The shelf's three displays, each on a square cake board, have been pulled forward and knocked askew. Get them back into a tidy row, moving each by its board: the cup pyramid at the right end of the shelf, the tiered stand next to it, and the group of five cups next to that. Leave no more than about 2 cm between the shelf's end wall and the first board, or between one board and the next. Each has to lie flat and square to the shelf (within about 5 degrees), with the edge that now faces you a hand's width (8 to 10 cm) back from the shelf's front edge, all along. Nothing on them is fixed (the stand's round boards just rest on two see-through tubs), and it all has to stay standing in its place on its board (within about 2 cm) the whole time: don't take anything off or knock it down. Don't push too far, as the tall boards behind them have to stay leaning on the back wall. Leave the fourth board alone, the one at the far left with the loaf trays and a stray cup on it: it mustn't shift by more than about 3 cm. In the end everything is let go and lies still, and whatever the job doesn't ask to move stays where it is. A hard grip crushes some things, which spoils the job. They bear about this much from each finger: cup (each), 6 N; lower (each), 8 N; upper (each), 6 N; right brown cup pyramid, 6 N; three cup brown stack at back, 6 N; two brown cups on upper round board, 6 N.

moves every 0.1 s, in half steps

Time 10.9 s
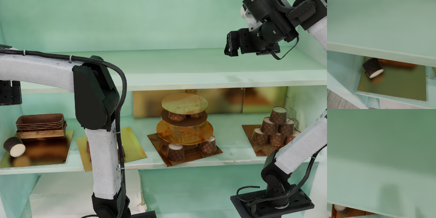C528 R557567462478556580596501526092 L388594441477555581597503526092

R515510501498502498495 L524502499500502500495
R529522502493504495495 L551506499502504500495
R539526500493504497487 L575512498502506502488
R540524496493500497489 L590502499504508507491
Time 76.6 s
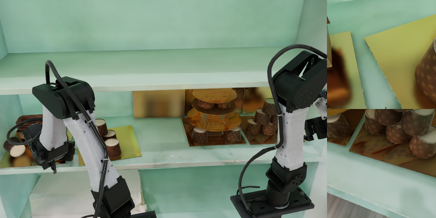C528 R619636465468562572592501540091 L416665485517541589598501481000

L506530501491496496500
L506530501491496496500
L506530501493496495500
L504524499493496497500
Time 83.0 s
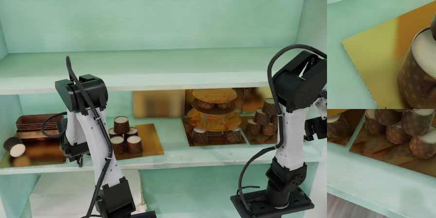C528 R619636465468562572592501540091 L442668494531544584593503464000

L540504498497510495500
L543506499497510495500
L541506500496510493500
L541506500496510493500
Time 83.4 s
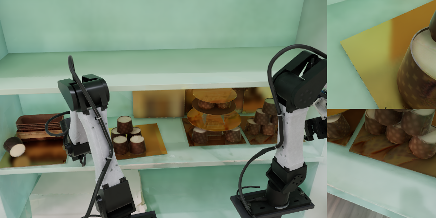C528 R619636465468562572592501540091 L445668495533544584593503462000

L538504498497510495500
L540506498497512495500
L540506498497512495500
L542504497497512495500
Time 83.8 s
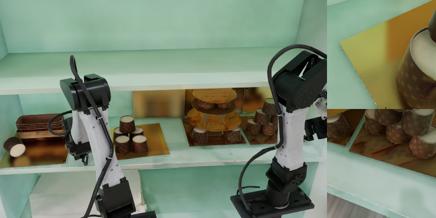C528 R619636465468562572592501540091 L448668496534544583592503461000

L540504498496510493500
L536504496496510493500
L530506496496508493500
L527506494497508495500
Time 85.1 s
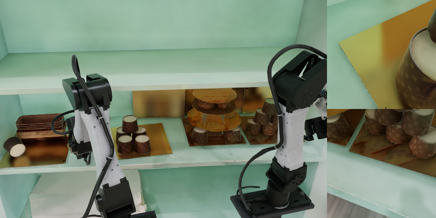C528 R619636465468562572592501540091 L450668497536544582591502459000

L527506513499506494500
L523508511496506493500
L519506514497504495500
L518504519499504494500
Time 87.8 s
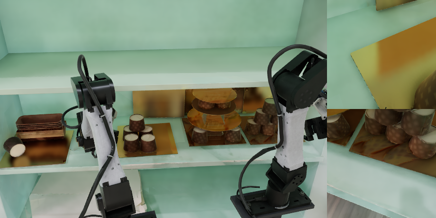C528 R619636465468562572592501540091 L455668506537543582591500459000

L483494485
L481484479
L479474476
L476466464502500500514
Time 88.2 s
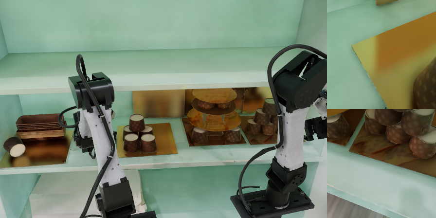C528 R619636465468562572592501540091 L454668503538545581591497459002

L474458454504502501505
L479450439507510503513
L485440430509516504510
L495436440513520505508
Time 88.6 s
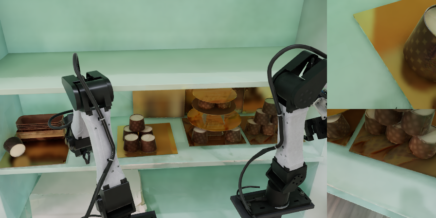C528 R619636465468562572592501540091 L450667491538551577591491460017

L509432445520524508522
L522428450524530509522
L530424449524534507532
L528422457528532508523
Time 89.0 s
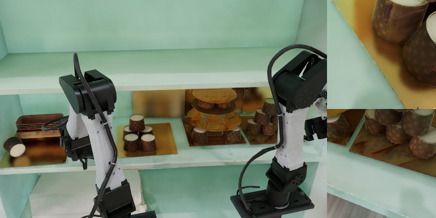C528 R619636465468562572592501540091 L454666479545555570587488453055

L518424478533528509511
L515428483532524507522
L515434485528522506522
L513434485528520506510
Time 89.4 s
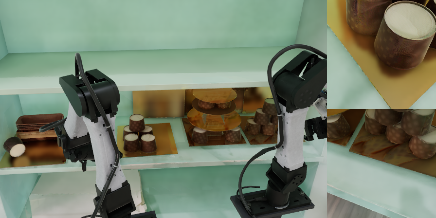C528 R619636465468562572592501540091 L457664473551554567583489446082

L509434492530518506500
L505438497529516504500
L505442503528514504500
L505442503527512502510
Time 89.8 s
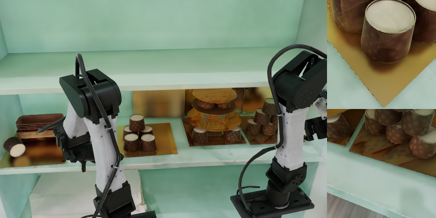C528 R619636465468562572592501540091 L458663470553554565581491441085

L505440503527512502510
L504440501525512501505
L504442501525510503500
L500442510527508502500
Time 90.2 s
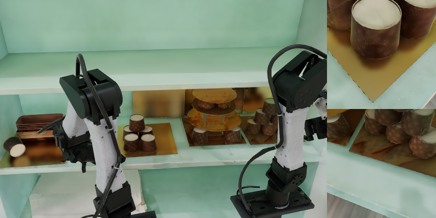C528 R619636465468562572592501540091 L459663467555555563579491439091

L497442515527508502500
L499446515525506501500
L496446517527506500500
L496446517527504500500
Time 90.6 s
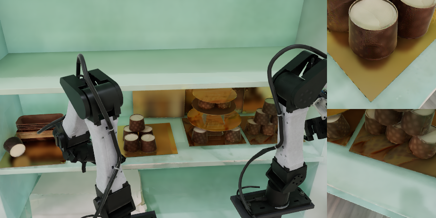C528 R619636465468562572592501540091 L459662467555554563578492438091

L496446517527504500500
L499452515522504499500
L502468510514504497500
L502482508508504498500
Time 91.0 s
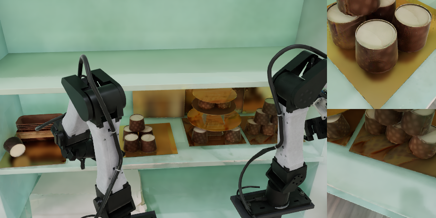C528 R619636465468562572592501540091 L459657468556549567577498437091

L497488507
L495492505
L495494505
L495496505
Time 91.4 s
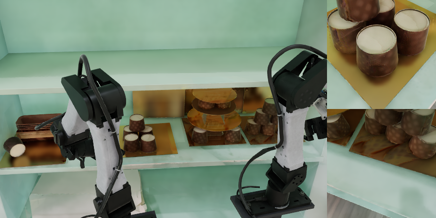C528 R619636465468562572592501540091 L459656469557547567577499436091

hold
hold
hold
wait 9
L504518511500502500500
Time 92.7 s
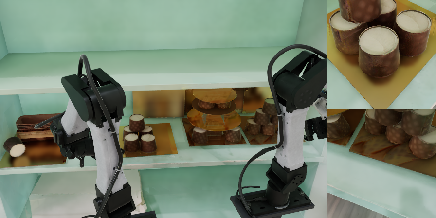C528 R619636465468562572592501540091 L459655469556547568577500436092

L511532522500504500500
L516546529497504497500
L526552525490504492500
L525548519490504492500
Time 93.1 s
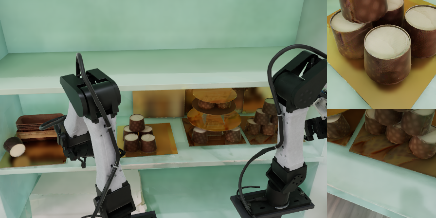C528 R619636465468562572592501540091 L459660475557547568575504434092

L519536510490502492500
L516528509492500493500
L517522511495500495500
L519524510493500495500
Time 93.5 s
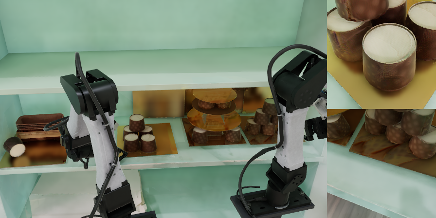C528 R619636465468562572592501540091 L461662477558546567575503433092

L517526503491500494500
L514526497492500493500
L509526496493500495500
L511526494493500495500
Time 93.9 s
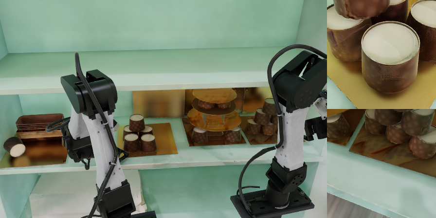C528 R619636465468562572592501540091 L461664478558547567575502434092

L511526494493500495500
L511528494495500495500
L512528491493500495500
L514528489492500493500
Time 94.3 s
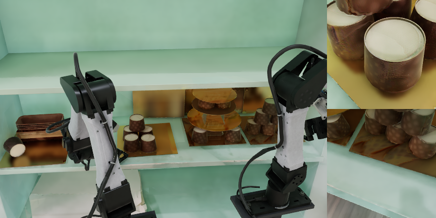C528 R619636465468562572592501540091 L461665479558547567575503434092

L516526488492500493500
L516524486491500494500
L517524484491500494500
L517522484491502494500
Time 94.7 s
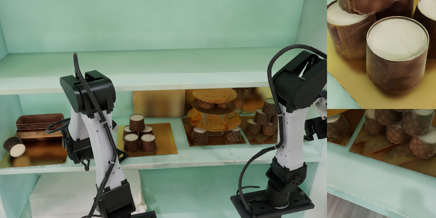C528 R619636465468562572592501540091 L461666479557546568575504434092

L517522484491502494500
L516520486492500493500
L512514489495500495500
L507508494
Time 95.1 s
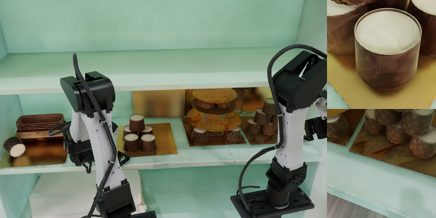C528 R619636465468562572592501540091 L462668478559547566575500434092

L503504497
L503504497
L503504497
L503504497
L503504497
L502504498
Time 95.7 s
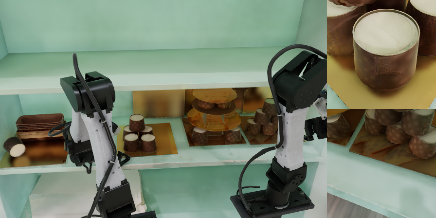C528 R619636465468562572592501540091 L463668477559546566575500433092

L502504498
L500504498
L500504498
L500504498
L500504498
L502504500
L502504502
L503504505
L506506509
L507506513
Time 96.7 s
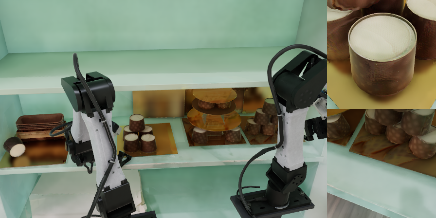C528 R619636465468562572592501540091 L464668478560545566574500432092

L505506515
L503508516495496503500
L501508516495496503500
L500508518495496503500
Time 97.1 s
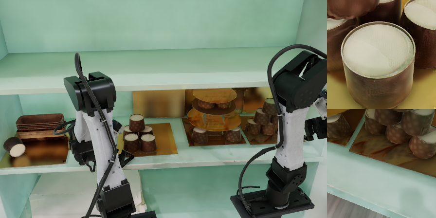C528 R619636465468562572592501540091 L466668480561545565573500431092

L498508521495496503500
L497508523495498503500
L497508525495498503500
L496506528497498503500
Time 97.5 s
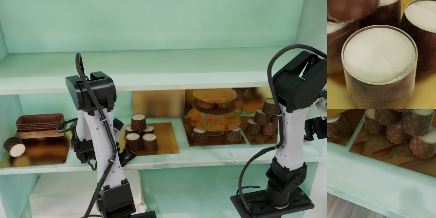C528 R619636465468562572592501540091 L468668482563544564571500430092

L495506526495496503500
L495506526495496503500
L494506528495496505500
L494506528495498505500
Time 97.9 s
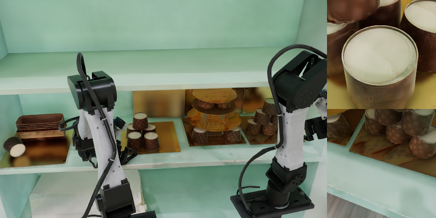C528 R619636465468562572592501540091 L469668485564544563570500428092

L494506528495498505500
L494506528495498505500
L495506526497498505500
L495508526497496505500
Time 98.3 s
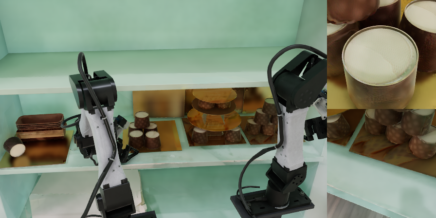C528 R619636465468562572592501540091 L470668487566544561568500427092

L497508525495496505500
L499508525495496503500
L500508527495496503500
L499508525495494503500
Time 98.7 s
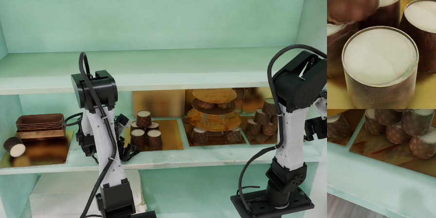C528 R619636465468562572592501540091 L472668490567544560567500426092

L501508524495494503500
L501508522493494504500
L501508524495494503500
L499508523495494505500
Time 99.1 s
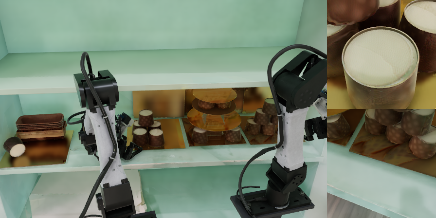C528 R619636465468562572592501540091 L474668492567544560567500425092

L498510521495492503500
L496508517495492503500
L493510514493492504500
L490510510493494504500
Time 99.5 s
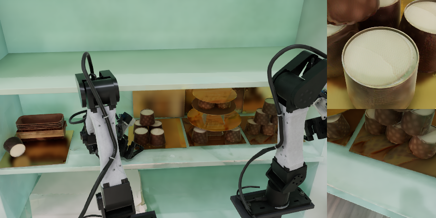C528 R619636465468562572592501540091 L475668492567544560567500426092

L488508513495494505500
L488508513495494505500
L488508513495494505500
L488508513495494505500
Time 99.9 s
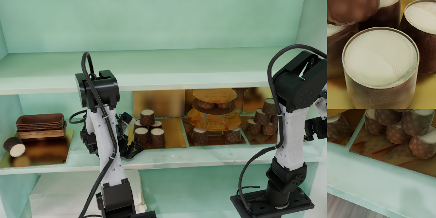C528 R619636465468562572592501540091 L475668493567544560567499425092

L488508513497494505500
L488508513497492505500
L487508515497494505500
L487510517495494505500
L486510519495494505500
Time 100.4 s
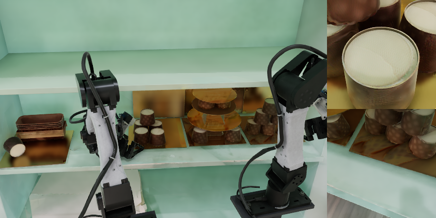C528 R619636465468562572592501540091 L475668493567544560567499425092

L485508524497492505500
L484508520495492505500
L485508515495492505500
L483508516495492505500
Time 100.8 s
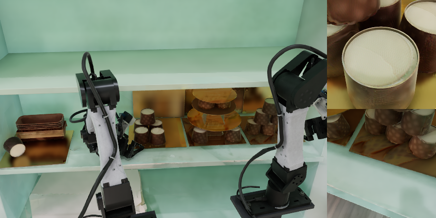C528 R619636465468562572592501540091 L475668494567544559566500425092

L485508515495492505500
L485508515495492505500
L484508514495492505500
L484508514495492505500
L484508514495492505500
L486508503495492505500
L488508492495492505500
L485506487495492505500
L484506481495492505500
L480502482495492505500
L480498482495494505500
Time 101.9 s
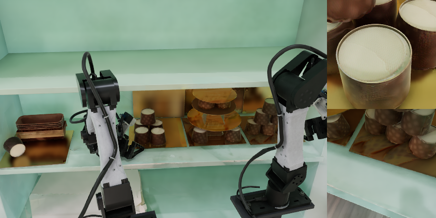C528 R619636465468562572592501540091 L475668492567545559566500425092

L476486483497494503500
L469476480497492503500
L462464473497486505500
L457452470500482508500
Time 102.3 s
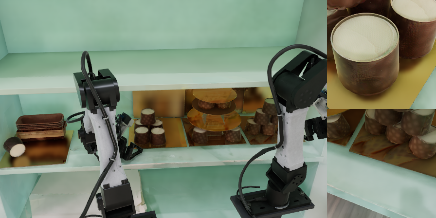C528 R619636465468562572592501540091 L474667487566548558568494427092

L475432452501472512500
L495412438501466516500
L516394431501462516500
L523394434501458514500
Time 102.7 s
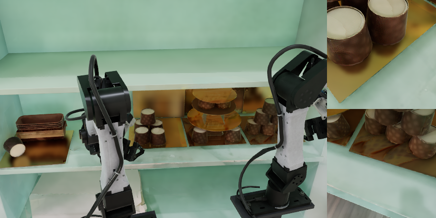C528 R619636465468562572592501540091 L476658472554555563578494438092

L528404431499456513500
L526410431499452513500
L512422450501458512500
L500434469504460509500
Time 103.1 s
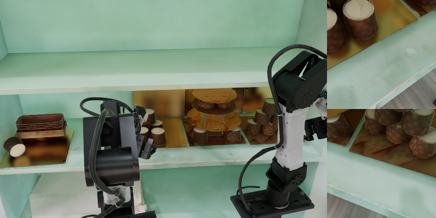C528 R619636465468562572592501540091 L485647458541562567587496451092

L486458493505468505500
L481464508509478504500
L480472512509486502500
L488470511511492502500
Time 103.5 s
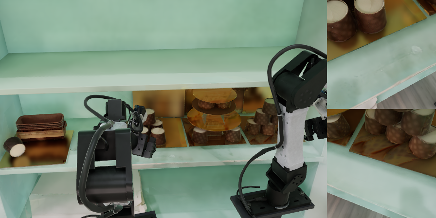C528 R619636465468562572592501540091 L484646457533564569591497459092

L492470510511494502500
L492470510511496502500
L496470509511498502500
L498474509510500500500
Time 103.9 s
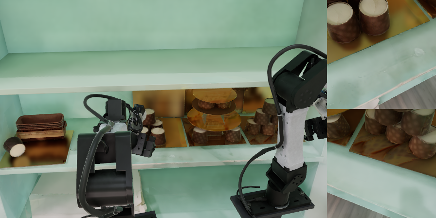C528 R619636465468562572592501540091 L483645457531563571592498461092

L497478507508500500500
L497482507
L499486506
L501490504
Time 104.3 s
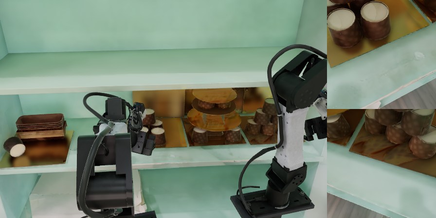C528 R619636465468562572592501540091 L483643458531562572592499461092

L500494502
L500494502
L502496502
hold
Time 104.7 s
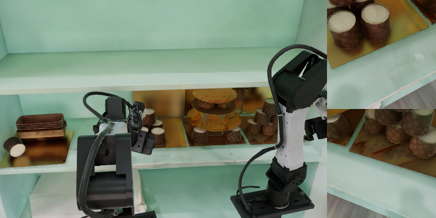C528 R619636465468562572592501540091 L483642458532561573592499461092

hold
hold
hold
hold
hold
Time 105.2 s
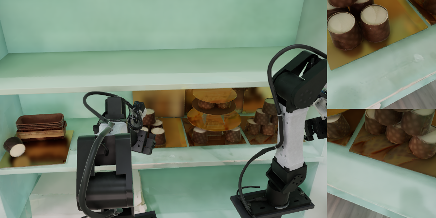C528 R619636465468562572592501540091 L483642458532561573592499460092

hold
hold
hold
hold
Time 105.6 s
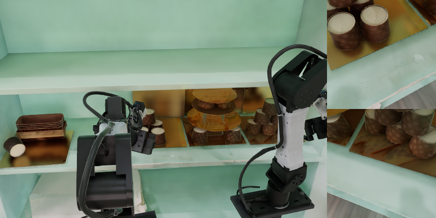C528 R619636465468562572592501540091 L483642458532561573592499460092

hold
hold
hold
hold
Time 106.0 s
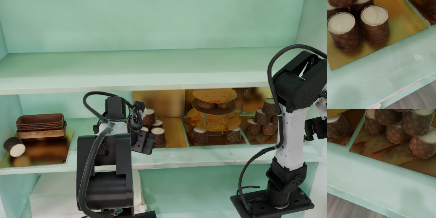C528 R619636465468562572592501540091 L483642458532561573592499460092

done
